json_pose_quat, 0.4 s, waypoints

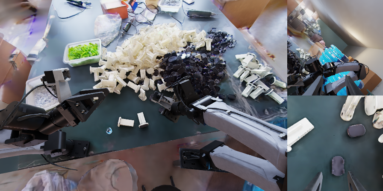R 202 -133 49, 27 45 -85, 92 -39 8, 45. L 112 58 343, 40 -86 32, -74 -10 67, 39. Camera -44 -80 628, 48 8 -87, 8 -100 -5
{"right": {"position": [0.202, -0.133, 0.049], "rotation": [0.117, -0.797, -0.538, -0.249], "gripper": 0.045}, "left": {"position": [0.112, 0.058, 0.343], "rotation": [0.664, 0.576, -0.101, 0.467], "gripper": 0.039}}

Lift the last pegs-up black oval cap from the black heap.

{"right": {"position": [0.211, -0.139, 0.018], "rotation": [0.110, -0.815, -0.537, -0.188]}}
